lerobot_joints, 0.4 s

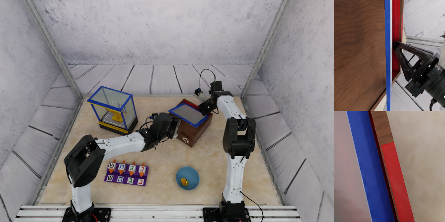R joints 1 127 110 -46 -17 -33, 534 -246 101, 42 31 -85, 61 -79 2, 0. L joints -49 109 76 9 -10 -95, 392 -103 174, 72 -56 -41, 33 -25 91, 35. Camera -141 -46 879, 65 0 -76, 0 -100 0
{"right_j1.pos": 1.1, "right_j2.pos": 126.9, "right_j3.pos": 109.6, "right_j4.pos": -46.3, "right_j5.pos": -17.2, "right_j6.pos": -33.0, "right_grip.pos": 0, "left_j1.pos": -48.5, "left_j2.pos": 109.5, "left_j3.pos": 75.6, "left_j4.pos": 9.5, "left_j5.pos": -10.5, "left_j6.pos": -94.7, "left_grip.pos": 38}

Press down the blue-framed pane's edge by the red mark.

{"right_j1.pos": 1.3, "right_j2.pos": 127.7, "right_j3.pos": 108.3, "right_j4.pos": -49.7, "right_j5.pos": -15.8, "right_j6.pos": -32.3, "right_grip.pos": 0, "left_j1.pos": -48.4, "left_j2.pos": 109.1, "left_j3.pos": 75.6, "left_j4.pos": 9.5, "left_j5.pos": -10.1, "left_j6.pos": -94.5, "left_grip.pos": 39}
